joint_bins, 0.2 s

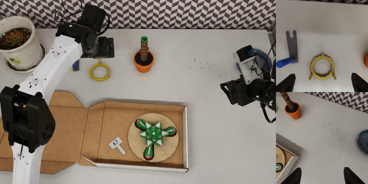R joints -6 77 65 -37 -22 -23, 370 -283 199, 63 30 -72, 42 -91 -1, 68. L joints -19 133 126 -57 -10 -20, 537 151 119, 46 2 -89, 6 -100 1, 93. Camera -1 -5 851, 46 1 -89, 1 -100 0

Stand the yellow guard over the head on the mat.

128 128 128 128 128 128 184 128 128 129 128 128 129 255
